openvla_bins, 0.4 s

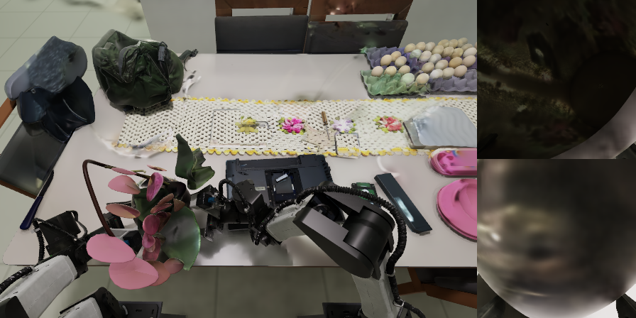R -132 151 674, -97 6 22, 6 -88 48, 93. L -270 162 671, 62 -34 71, 25 94 23, 94. Camera 719, -1 -56 -83

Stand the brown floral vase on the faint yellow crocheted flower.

126 108 97 133 124 131 246 132 110 100 134 134 130 255
